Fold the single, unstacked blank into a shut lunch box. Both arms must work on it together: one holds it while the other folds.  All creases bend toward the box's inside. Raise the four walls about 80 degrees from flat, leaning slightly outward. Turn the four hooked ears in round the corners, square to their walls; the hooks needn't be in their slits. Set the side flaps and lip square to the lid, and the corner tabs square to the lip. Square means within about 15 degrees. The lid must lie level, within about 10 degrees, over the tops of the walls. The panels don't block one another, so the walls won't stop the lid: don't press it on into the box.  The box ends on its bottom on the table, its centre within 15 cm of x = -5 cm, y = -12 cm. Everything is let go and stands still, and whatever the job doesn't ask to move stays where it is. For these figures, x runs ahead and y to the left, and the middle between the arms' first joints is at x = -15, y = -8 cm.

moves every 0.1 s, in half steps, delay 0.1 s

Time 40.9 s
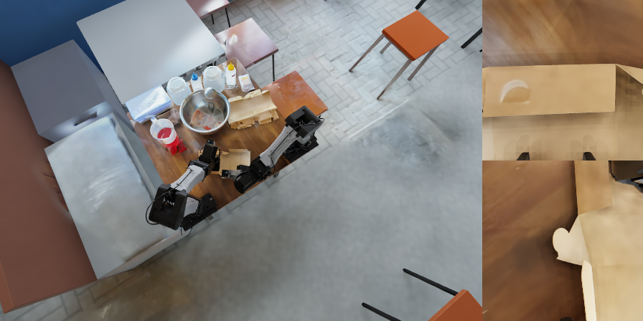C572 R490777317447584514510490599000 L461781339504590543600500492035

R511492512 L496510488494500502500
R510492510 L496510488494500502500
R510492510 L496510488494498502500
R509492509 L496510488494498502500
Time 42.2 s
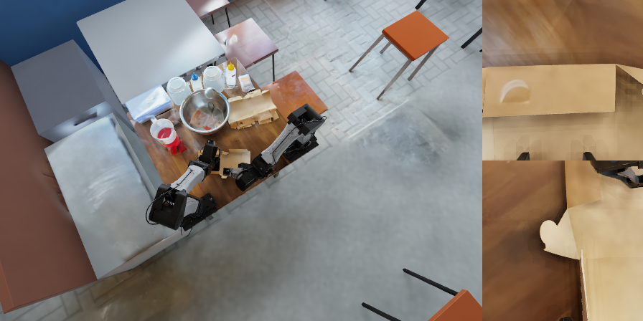C572 R492776319448584514509489599000 L461781339504590543600500492035

R496494498 L496508488494498502500
R496494498 L496510488494498502500
R496496498 L495510486494500502500
R496496498 L496510488494500502500
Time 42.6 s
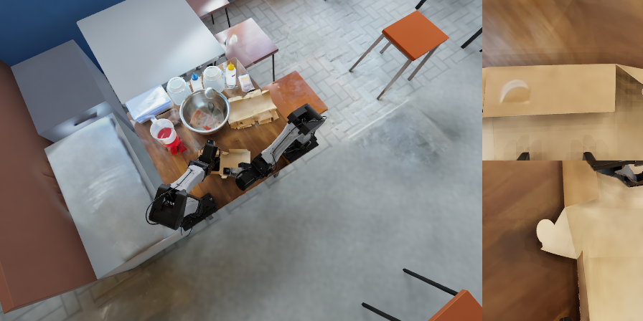C572 R492776319448584514509489599000 L461781339504590543600500492035

R498498497 L496510488494500502500
L495510486494498502500
L495510486494498502500
L496510488493498500500
L495510486494500502500
L496510488494500502500
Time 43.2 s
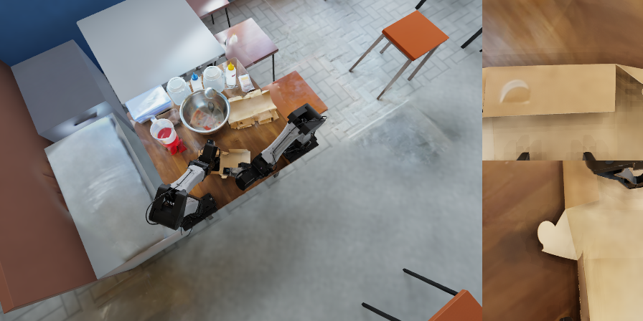C572 R492776319448584514509490599000 L461781339504590543600500492035

L495510486494498502500
R499496488 L496510488494498502500
R497492478 L496510488493498500500
R505474482499500506514 L495510486494500502500
R511460488498500511507 L496508488494500502500
R531448513497498517513 L496508488494498502500
R546440538499500523507 L496508488494498502500
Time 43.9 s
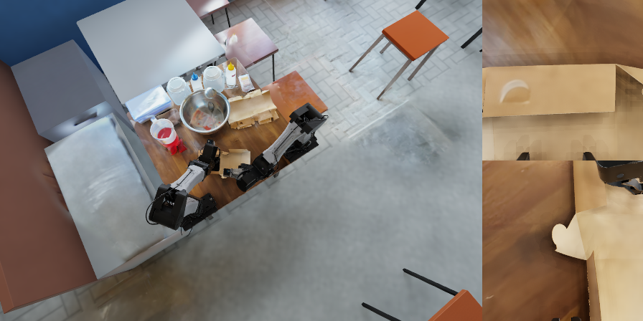C572 R492772317445583511508493599010 L461781339504590543600500492035

R554452560500500524518 L496508488494498502500
R550466565500500524513 L496510488494500502500
R539480556502500520507 L495510486494500502500
R530490550504500519513 L496510488494500502500
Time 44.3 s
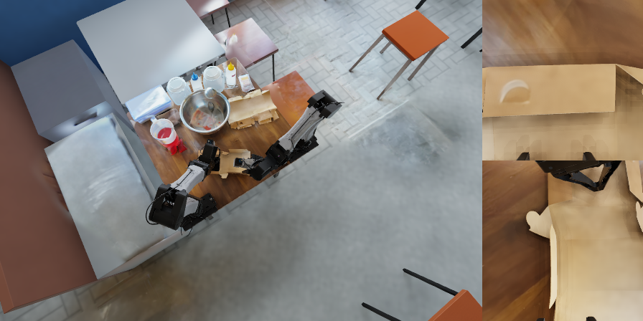C572 R503764327436576507508498600028 L461781339504590543600500492035

R521492541503498518512 L496510488493498500500
R520496539504498517507 L495510486493498500500
R514494534503498515500 L496510488494498502500
R505494521504500512500 L496510488494498502500
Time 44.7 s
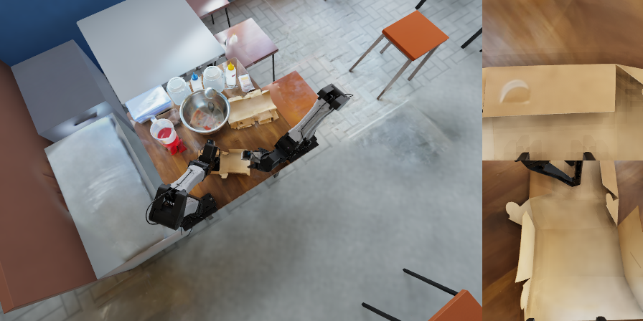C572 R507764332431572505506499600040 L461781339504590543600500492035

R504498519505500511500 L495510486494498502500
R504500519504502509500 L496508488494500502500
R506500523504502509500 L495510486494500502500
R505498521502502510500 L496510488494500502500
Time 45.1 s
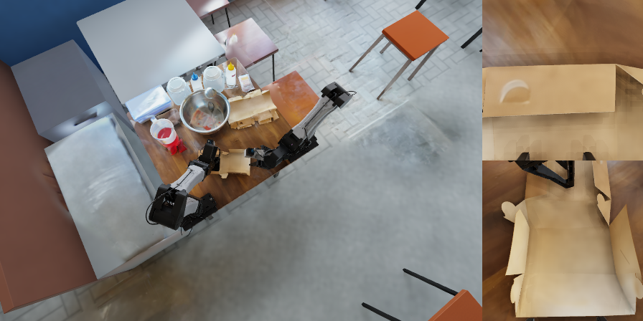C572 R509764334428569504505500600040 L461781339504590543600500492035

R502498520504502509500 L495510486493498500500
R503500522504502509500 L496508488493498500500
R500500517506502508500 L495510486494498502500
R498500514505502507500 L496510488494500502500
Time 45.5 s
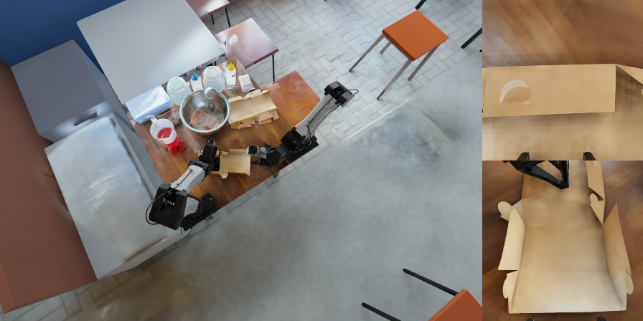C572 R511764336425567502504501600040 L461781339504590543600500492035

R494498509505502504500 L496508488494500502500
R494498509505502504500 L496510488493498500500
R495498506 L496510488494498502500
R495500506 L495510486494498502500
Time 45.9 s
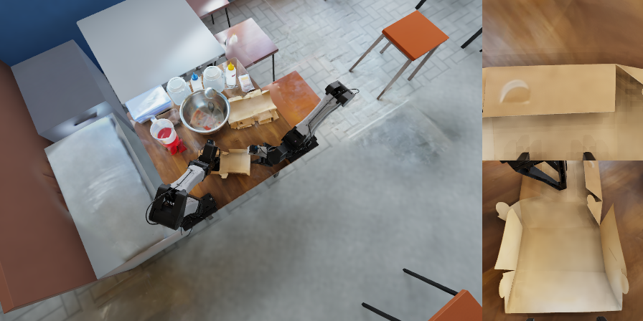C572 R511763337425566502504501600040 L461781339504590543600500492035

R496500505 L496508488494500502500
R499502506 L496510488494500502500
R500502503 L496510488494500502500
R500504503 L495510486493498500500
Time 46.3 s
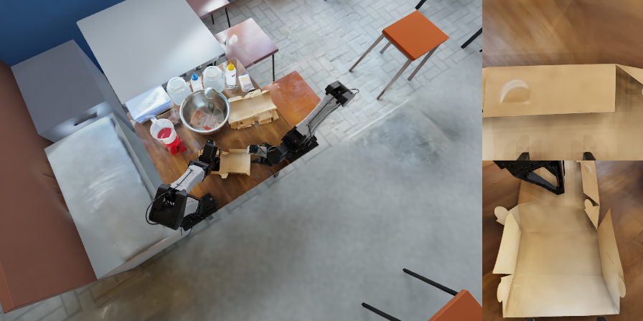C572 R510763338424564504505500600040 L461781339504590543600500492035

L496510488493498500500
L496510488494498502500
L495510486494498502500
L496510488494500502500
L498500494494500502500
L500490500494500502500
L500478500493498500500
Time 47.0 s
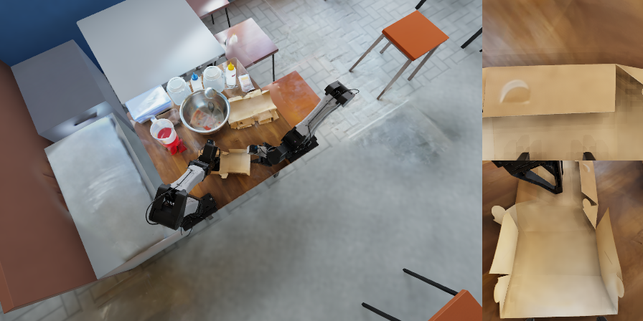C572 R510763338424564504505499600040 L461781339504591542600500492035

L500466500
L500468500495510503500
L500470503498522504500
L499474498497536507500
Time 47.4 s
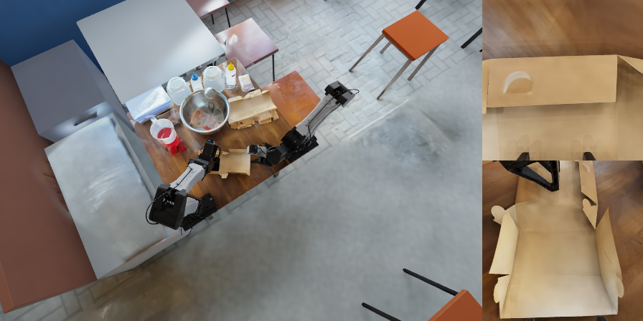C572 R510763338424564505505499600040 L460780338502593537599502490035

L499474498497546510500
L502472499497554510500
L502472499497558510500
L502474496497560510500
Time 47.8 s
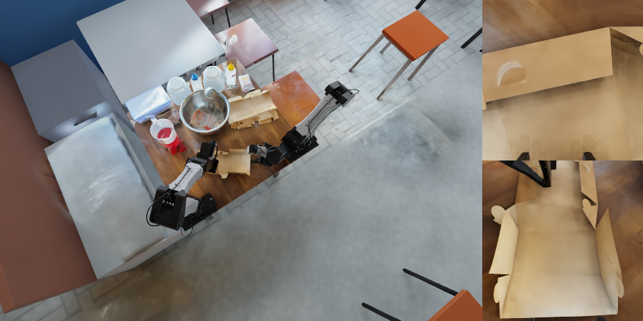C572 R510763338424564505505499600040 L458780335504595531594506467035

L501474494497560510500
L503474493495560511500
L501474494496560512500
L500476493495560511500
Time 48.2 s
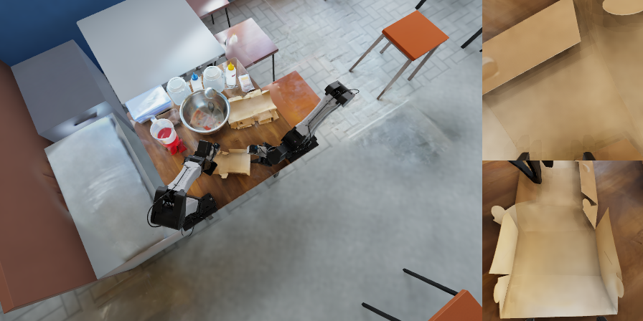C572 R510763338424564505505499600040 L457779333506596526583509445035

L499480491495560511500
L498482490492560510505
L499484488492560510505
L499486488492560510500
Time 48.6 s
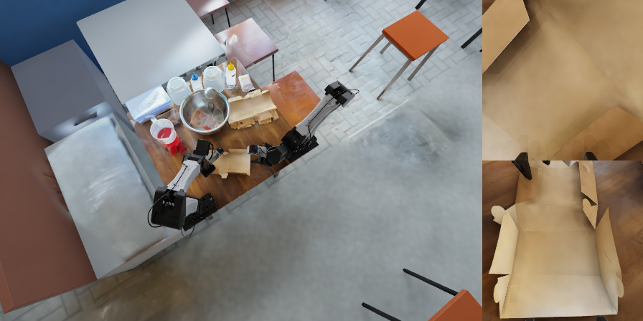C572 R510763338424564505505499600040 L455779331506598520564511424039

L499486488492560510500
R484518499 L499488488491560511500
R469534497 L498490490491560511500
R452552494 L497492492492556510500
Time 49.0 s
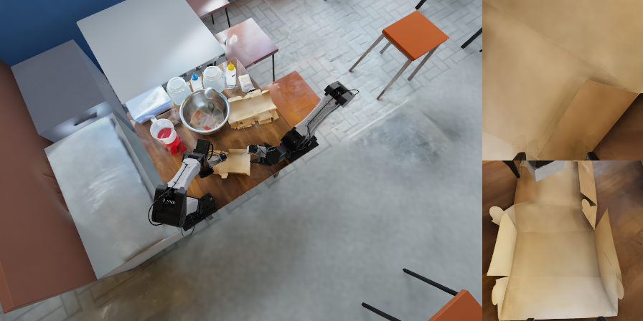C572 R509765339424565506506498600040 L455779328505599513539510409040

R442550484495496503500 L498492497494552512500
R442534477491494509500 L499490498495544511500
R442518472489494512500 L502488503497540510500
R447508473489494512500 L502488503496538508500
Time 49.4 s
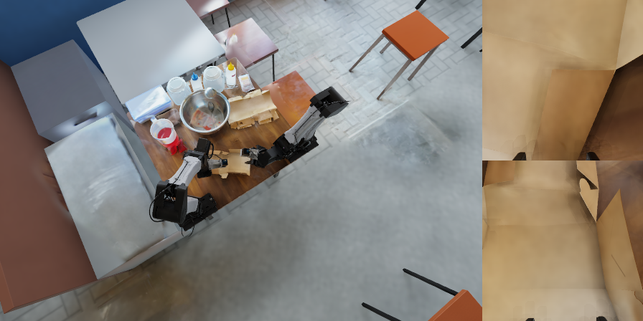C572 R502777340427568509508495600040 L453780327502600508514507401040

R455506478491496511500 L503488505496536508500
R466498480491496509500 L503488505497526507500
R469496480491496509500 L503488505498520504500
R472496481493496507500 L503488505500516503500
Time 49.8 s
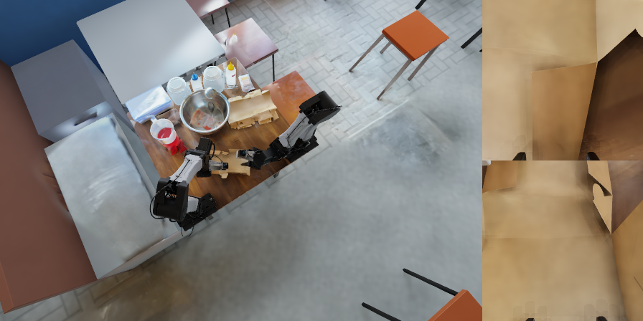C572 R499780339426567508507496600040 L453781327500600506501506400040

R474498484495496506500 L503488505500512503500
R479494483495496506500 L505486507500510503500
R481486484495496506500 L505486507500506500500
R484486484495496506500 L505486507
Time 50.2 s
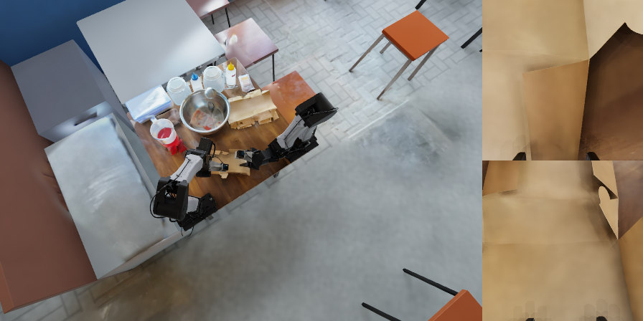C572 R497781339425566507507497600040 L453781327499600505496505400040

R488488486495498503500 L505486507
R488494486495498503500 L506486505
R489500488 L505488504
R494508492 L503492500
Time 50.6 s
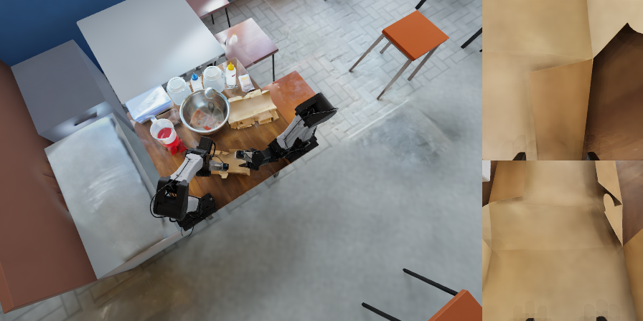C572 R496781338424565505506499600040 L454780328499600506495506400040

R499512496 L503496498
R500508497 L502496499
R503508498
R506508501
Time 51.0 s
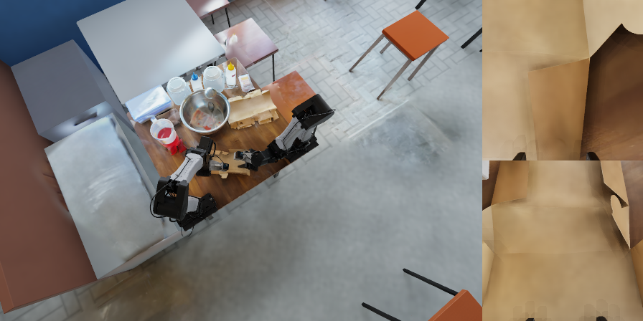C572 R495782337424565505506499600040 L454780327499600504495504400040

R508508501
R508508501
R510508503
R508508501
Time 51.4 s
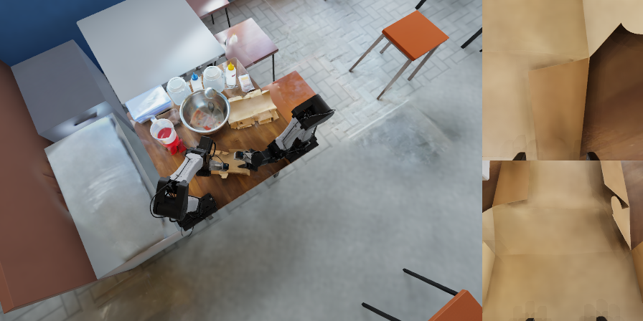C572 R495782337424564505506500600040 L454779327499600505495505400040

R506506501
R504506499
R504506499
R504504499
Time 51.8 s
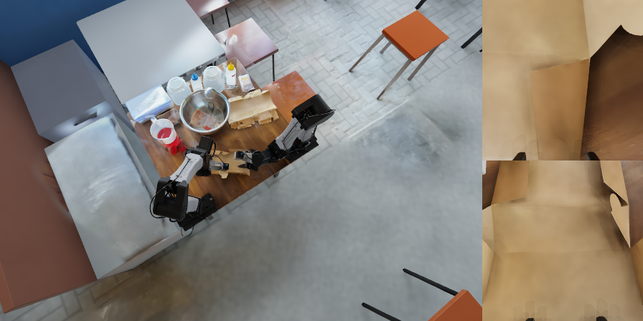C572 R495782337423564505506500600040 L454779327499600505495505400040

R504504502
R504504502
R504504502
R504504502
R504504502
R504504502
R504504502
R504504502
R504504502
R504504502
R502504503
R504504502
R503504500
R503504500
R504504502
R504506502 L500504500501500502506
R507510503 L497508500501500502506
R507510503 L496512498
R505510504 L497516495
R505508504 L494520492
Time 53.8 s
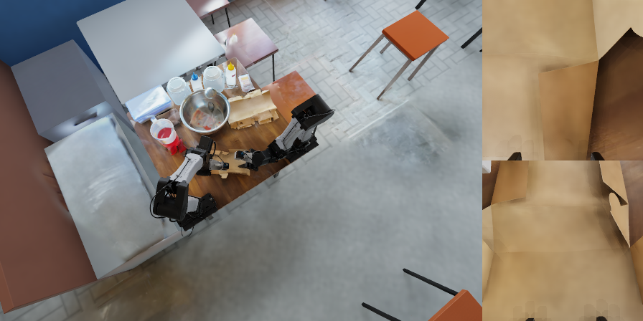C572 R495782337423564504506501600040 L454779329500600507495507400045

R505510504 L494522487
R507510503 L493524483495500503500
R505510504 L493522483492500503500
R504508502 L493520483492500503500
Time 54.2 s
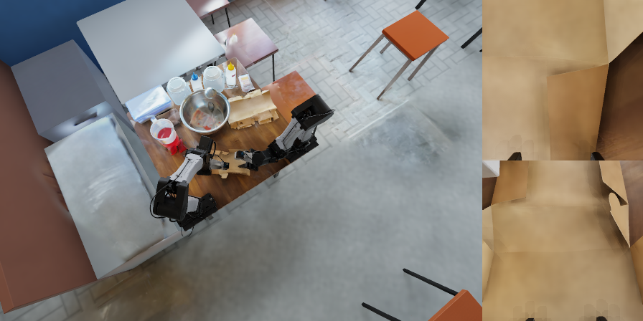C572 R495782337423563504506501600040 L454780330500600509495509401045

R504506502 L493518483492500503500
R504506502 L495518482492500503500
R504506502 L495518482492500503500
R504506502 L496516483492500503500
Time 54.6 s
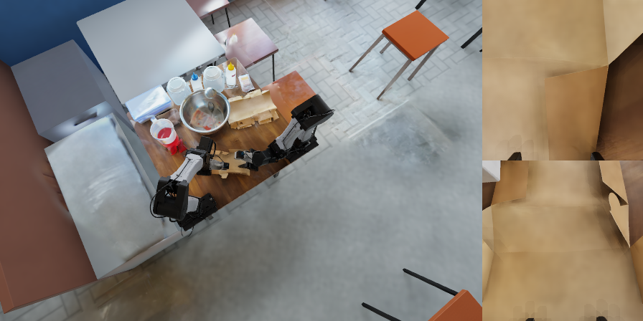C572 R495782337423563504506501600040 L454781329500600508494508400045

R504506502 L495510489
R504506502 L497504495
R504506502
R504506502
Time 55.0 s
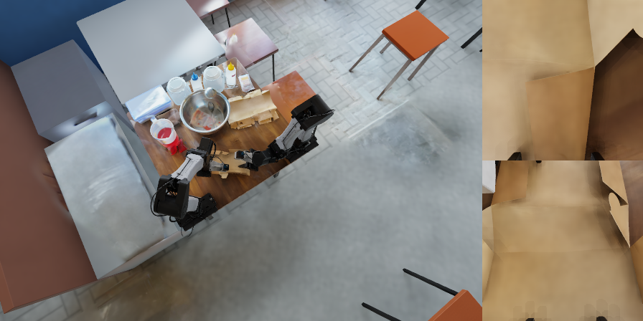C572 R495782337423563504506501600040 L454782328500600506494506400045

R504506502 L498502497
R504506502 L498504497
R504506502 L498506497500500503493
R504506502 L498506497500500503493
R504506502 L497506495
R504506502 L496506491
R504506502 L496506491
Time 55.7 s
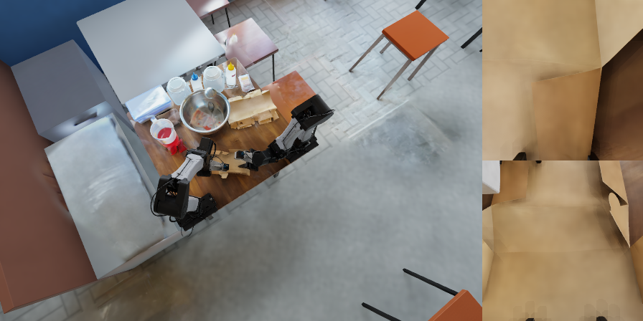C572 R495782337423563504506501600040 L454782328500600507494507400040

R504506502 L496506491
R504506502 L496506491
R504506502 L496506491
R504506502 L496506491
R504506502 L497506492
R504506502 L497506492497500502495
R504506502 L497506492497500502495
R504506502 L496506491497500502495
R504506502 L497506492497500502507
R504506502 L497506492
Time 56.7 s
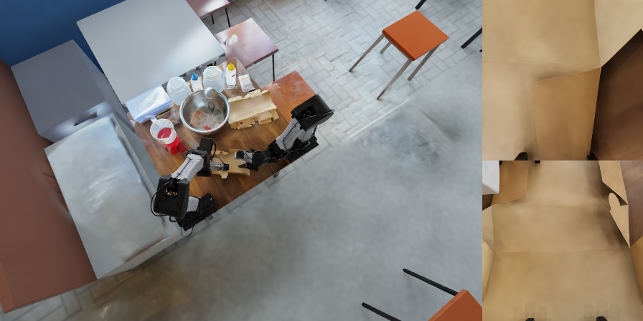C572 R495782337423563504506501600040 L454782328500600507494507400038

R504506502 L497506492
R504506502 L497506492
R504506502 L497506492
R504506502 L497506492
R504506502 L497506492
R504506502 L497506492
R504506502 L497506492
R504506502 L497506492
R504506502 L497506492
R504506502 L497506492
R504506502 L497506492
R504506502 L497506492
R504506502 L497506492
R504506502 L497504492
R504506502 L497502492
R504506502 L497502492
R504506502 L497502492
R504506502 L497502492
R504506502 L497502492
R504506502 L497502492
R504506502 L497502492
R504506502 L497502492
R504506502 L497502492
R504506502 L497502492
R504506502 L497502492
R504506502 L498500494
R504506502 L498498497
R504506502 L498498497
R504506502 L498496497
R504506502 L498496497
R504506502 L498496497
R504506502 L498496497
R504506502 L498496497
R504506502 L498496497
R504506502 L498496497
R504506502 L498496497
R504506502 L498496497
R504506502 L498496497498500501490
R504506502 L498496497
R504506502 L498498497497500502491
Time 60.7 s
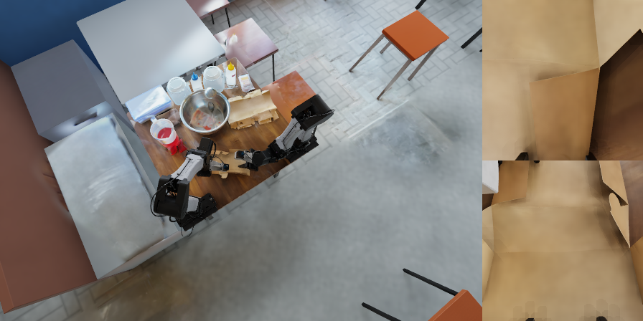C572 R495782337423563504506501600041 L454782328499600507494507400034

R504508502
R504506502
R504506502
R504506502
R504506502
R504506502
